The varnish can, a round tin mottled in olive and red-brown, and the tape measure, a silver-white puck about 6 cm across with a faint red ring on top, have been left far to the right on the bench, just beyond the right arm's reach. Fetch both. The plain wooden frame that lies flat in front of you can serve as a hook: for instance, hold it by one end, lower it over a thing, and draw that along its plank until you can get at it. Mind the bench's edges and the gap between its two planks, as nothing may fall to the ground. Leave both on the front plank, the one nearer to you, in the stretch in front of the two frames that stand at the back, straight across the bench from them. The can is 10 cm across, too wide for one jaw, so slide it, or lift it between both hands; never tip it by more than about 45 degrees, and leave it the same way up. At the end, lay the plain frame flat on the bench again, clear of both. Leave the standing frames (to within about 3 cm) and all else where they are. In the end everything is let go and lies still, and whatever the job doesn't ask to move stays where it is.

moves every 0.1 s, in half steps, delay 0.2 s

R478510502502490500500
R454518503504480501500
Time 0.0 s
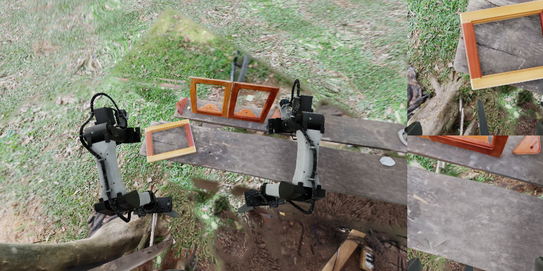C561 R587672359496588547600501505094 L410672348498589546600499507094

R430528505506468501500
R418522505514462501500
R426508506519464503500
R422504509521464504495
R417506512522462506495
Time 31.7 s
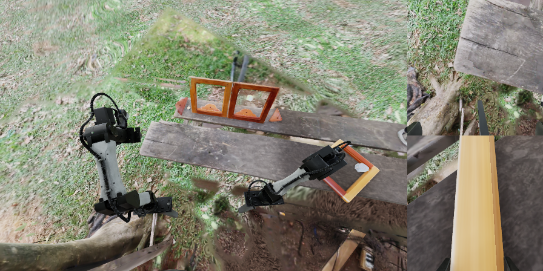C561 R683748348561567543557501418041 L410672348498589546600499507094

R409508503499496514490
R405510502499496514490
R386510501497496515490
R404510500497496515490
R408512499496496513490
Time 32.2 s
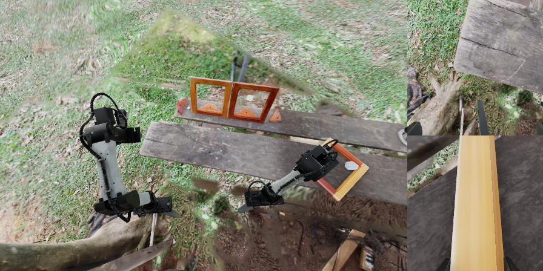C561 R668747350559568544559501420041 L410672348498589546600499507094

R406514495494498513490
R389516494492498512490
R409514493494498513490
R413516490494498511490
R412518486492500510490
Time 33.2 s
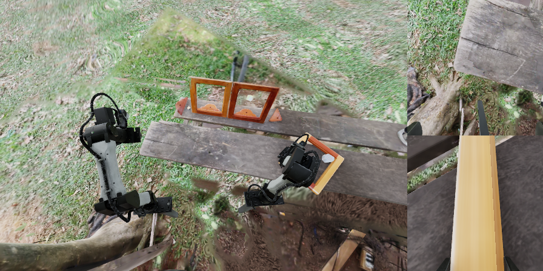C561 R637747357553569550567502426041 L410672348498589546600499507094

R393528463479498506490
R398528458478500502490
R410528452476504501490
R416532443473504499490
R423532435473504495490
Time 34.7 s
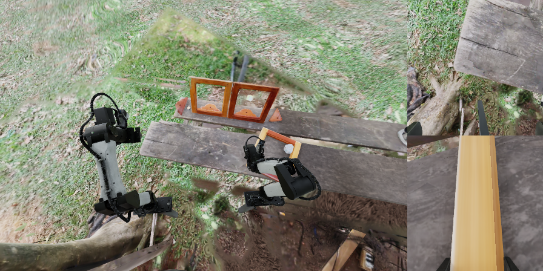C561 R579747358534569564588502452041 L410672348498589546600499507094

R477514441480494467490
R479514445481496463490
R488516445480498459490
R488512449484500458490
R491510453486502458490
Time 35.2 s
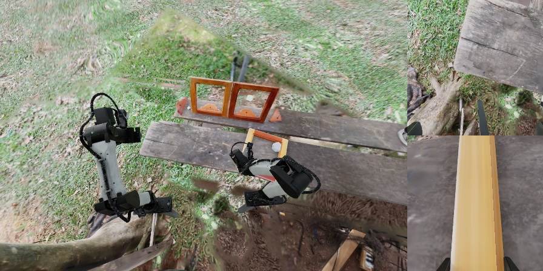C561 R560747355525569568594502465041 L410672348498589546600499507094

R495510454487502454490
R496508456489500453490
R496506458491500453490
R497504460493500452490
R497504464493500452490
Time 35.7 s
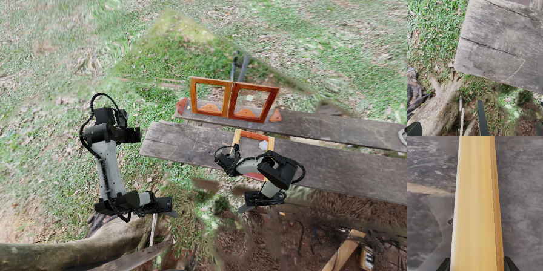C561 R541747353519568570596502472041 L410672348498589546600499507094

R498502468495500452490
R498502470495498450490
R523504471497500450490
R523504471497500450490
R520504474497500450490
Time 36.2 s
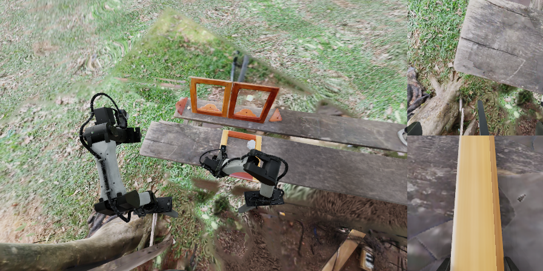C561 R524747351515568572597502477041 L410672348498589546600499507094

R503502475499498451490
R518502476499498451490
R518500474499498451490
R514504479499498451490
R502504479501498451490
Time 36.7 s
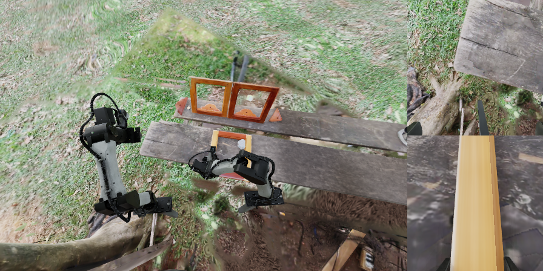C561 R509747350512567573598502483041 L410672348498589546600499507094

R516504479501498451490
R514504477501498451490
R510504480501498451490
R499506482503498451490
R514506479501496451490
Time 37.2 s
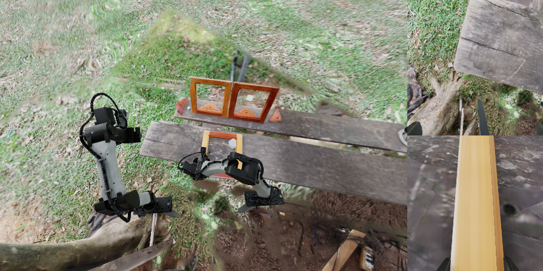C561 R496747349509567574599502486041 L410672348498589546600499507094

R514506479503496451490
R511506482503498451490
R497508484503498451490
R521508482503498451490
R523508481503498451490
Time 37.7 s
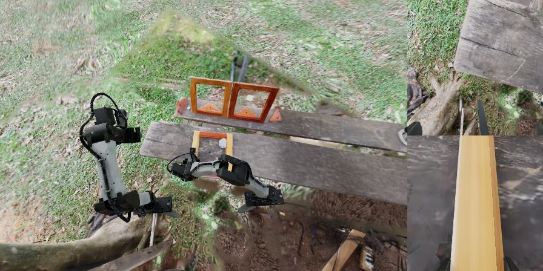C561 R479747348506566575600502490041 L410672348498589546600499507094

R519510482503498451490
R521504490505498448490
R533496490504498446490
R567472498506500444490
R595452509507502442490
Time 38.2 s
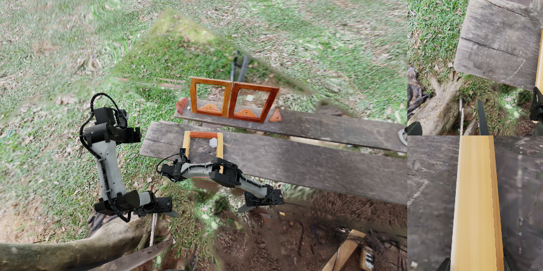C561 R465746348503566575600503494041 L410672348498589546600499507094

R621428518505504442490
R636398529502506447490
R633400526502506447490
R624410521506504446490
R640418518505506448490
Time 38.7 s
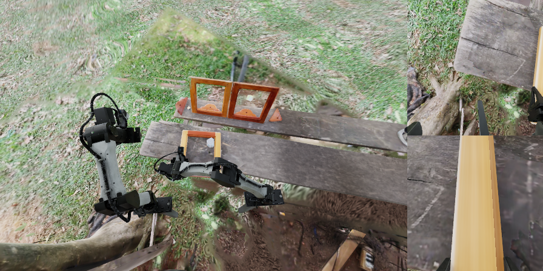C561 R463741349500567575599508493041 L410672348498589546600499507094

R638448507503504442490
R655438512500506447490
R635440513503504451490
R648440517502506455490
R646446517502506457490
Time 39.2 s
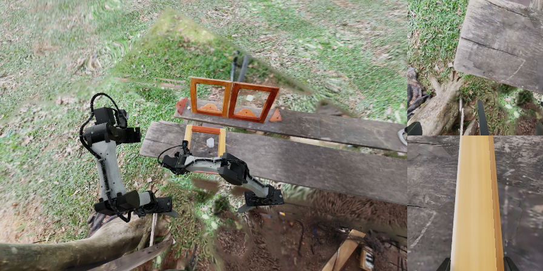C561 R470732353501567574599510490041 L410672348498589546600499507094

R647456511502506457490
R640464508500506457490
R623470503500504457490
R614472501500504459490
R608474498500502459490
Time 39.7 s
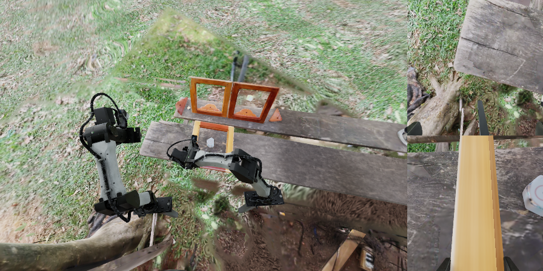C561 R481726357502568574598512485041 L410672348498589546600499507094

R609476496500502459490
R609476498500504457490
R608476498500504457490
R606478498500504457490
R607480496498504458490
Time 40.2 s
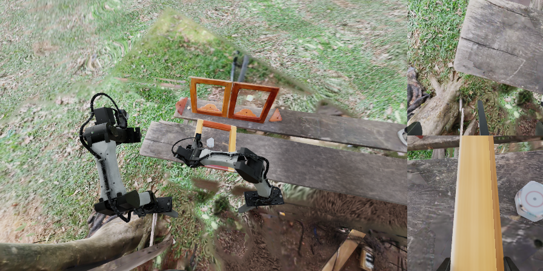C561 R485724359501568574597516484041 L410672348498589546600499507094

R602482493498504458490
R596484490498502456490
R591486487500502455490
R591490485499502453490
R591490485499502453490
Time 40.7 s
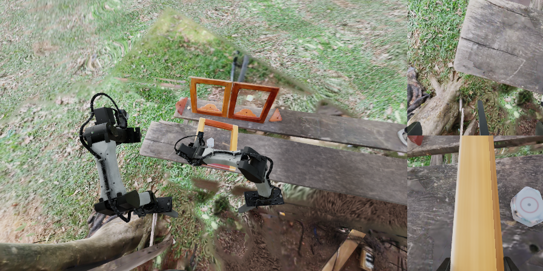C561 R487723361500568574597518483041 L410672348498589546600499507094

R591488485499502453490
R587490488498502456490
R581494489498504456490
R577504489498504456490
R569514489496504458490
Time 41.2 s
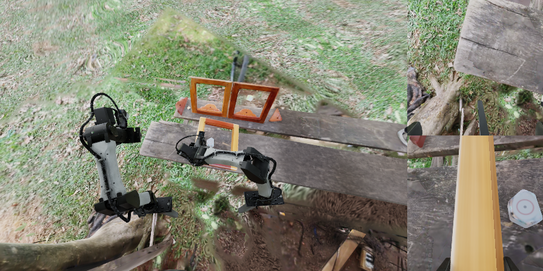C561 R489720360500567574597518485041 L410672348498589546600499507094

R559516487493504465490
R550516484492502469490
R542516484491502475490
R534516485492500479490
R526514489493500483490
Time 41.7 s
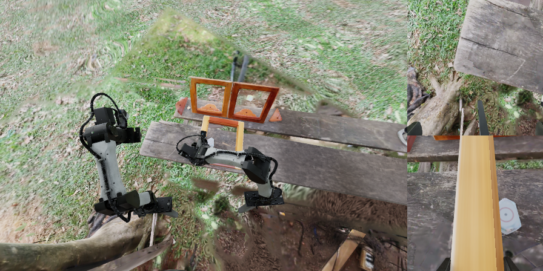C561 R494719361508565576598508483041 L410672348498589546600499507094

R521512490493500487490
R515508493494500491490
R509506494497500493490
R506506497
R502504498
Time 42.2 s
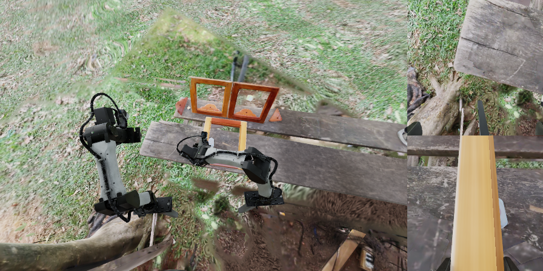C561 R498721359512566574599501483041 L410672348498589546600499507094

hold
hold
R526504499500502500490
R557504499500506500490
R584502501500508502490
R587486506503508507490
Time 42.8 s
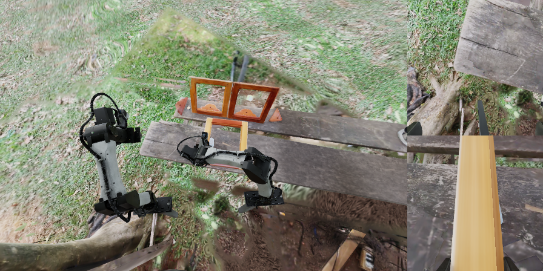C561 R501722358515567573598497483041 L410672348498589546600499507094

R577478510505508513490
R538482509505504513490
R536490507505502513490
R544498506504502511490
R566500504504504509490
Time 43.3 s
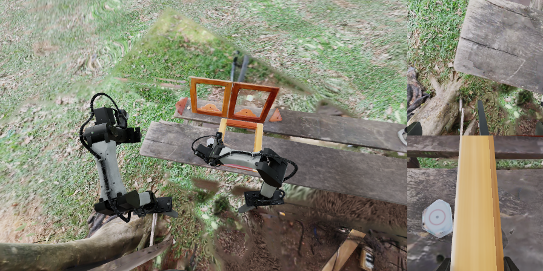C561 R520721358521567571597495476041 L410672348498589546600499507094

R546494508502504512490
R540492509504502511490
R542494508503500514490
R560498505502502512490
R540498509502502512490
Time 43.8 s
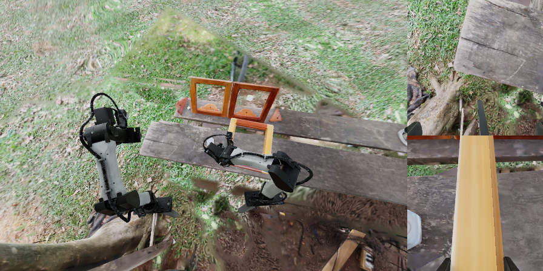C561 R534721358524566571596495472041 L410672348498589546600499507094

R536498509502500512490
R539500511503498514490
R553500510503498514490
R535496512505500513490
R527494515505496515490
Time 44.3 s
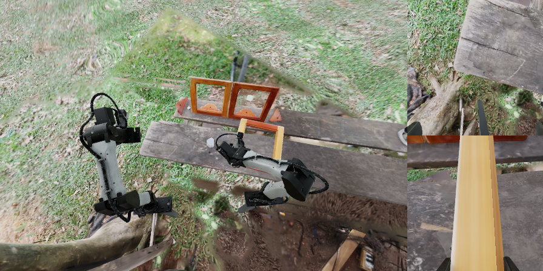C561 R550721357528566570594495467041 L410672348498589546600499507094

R528494519507494517490
R546494520508498519490
R528490521509498517490
R521488525509496517490
R522486528511496516490
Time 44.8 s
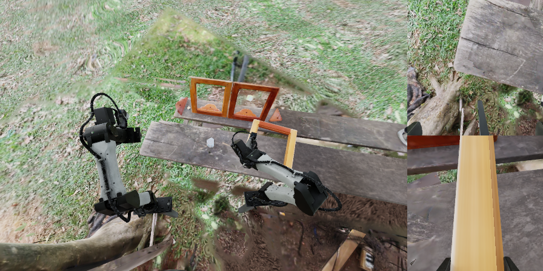C561 R566721356532566567592495461041 L410672348498589546600499507094

R540484531514502518490
R526482530515500517490
R522480532517502517490
R525480536519502517490
R540478539520508519490
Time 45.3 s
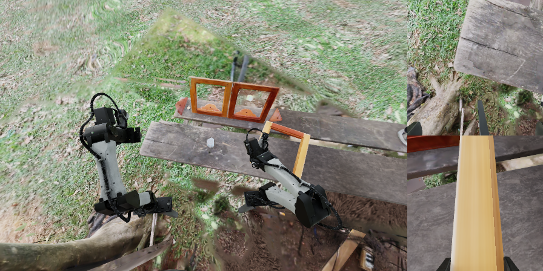C561 R580721355539567563588494453041 L410672348498589546600499507094

R530476539521506516490
R529470543525504516490
R532466549527502515490
R546462552531504514490
R535460555531502513490
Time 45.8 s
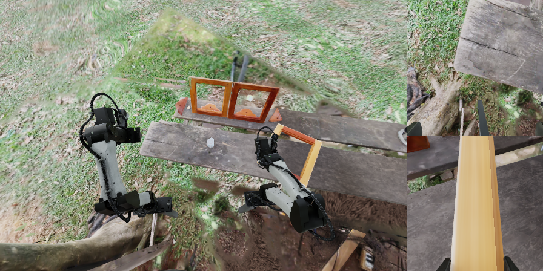C561 R592722353546568557582493443041 L410672348498589546600499507094

R533456559532496510490
R539448564536492509490
R552442570540492509490
R540440570542490504490
R541436576543486502490
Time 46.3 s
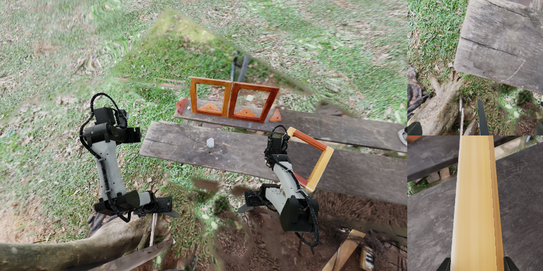C561 R605722351551570550575493434041 L410672348498589546600499507094

R548430581545484500490
R563426584546486497490
R552426584544486496490
R555418589546482493490
R564404594551482488490
